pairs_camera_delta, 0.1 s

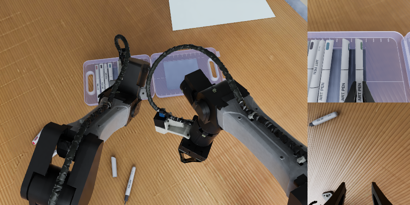R 86 128 721, -25 59 77, 40 -66 64, 41. L -77 -63 874, -9 -31 95, 99 -12 6, 11. Camera 798, 0 -39 -92

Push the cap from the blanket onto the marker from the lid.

R: position x=+1 y=+2 z=+0 rotation rx=-0.3 ry=+0.4 rz=-0.2 grip=+1 | L: rotation rx=-0.1 ry=+0.0 rz=+0.0 grip=-11
